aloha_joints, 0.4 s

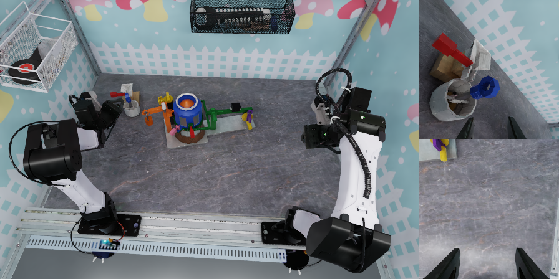R joints -16 62 70 -72 -12 -21, 238 -336 230, 48 7 -87, 14 -99 0, 54. L joints 16 94 35 41 26 -49, 433 352 124, 94 -18 -29, 14 -58 80, 32. Camera -198 -32 845, 56 2 -83, 5 -100 1
[0.277, 1.635, 0.603, 0.715, 0.447, -0.849, 0.35, -0.278, 1.077, 1.230, -1.250, -0.206, -0.373, 0.58]

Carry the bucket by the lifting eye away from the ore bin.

[0.153, 1.546, 0.688, 0.418, 0.160, -0.521, 0.34, -0.278, 1.077, 1.230, -1.250, -0.206, -0.373, 0.59]
